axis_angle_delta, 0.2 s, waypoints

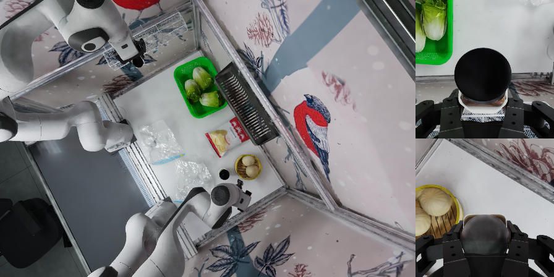R 460 -365 249, 21 -32 -92, -85 -53 -1, 46. L 373 423 436, -1 8 -100, -100 3 1, 41. Camera 430 -113 1177, 4 8 -100, 86 -51 0

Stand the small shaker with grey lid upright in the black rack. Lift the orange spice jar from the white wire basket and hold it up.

right position: 0.2 3.4 3.7; rotation: 0.22 0.23 0.95 8.1; gripper: 0.6
left position: 0.9 -3.7 0.7; rotation: -0.45 -0.21 0.87 2.1; gripper: 0.1
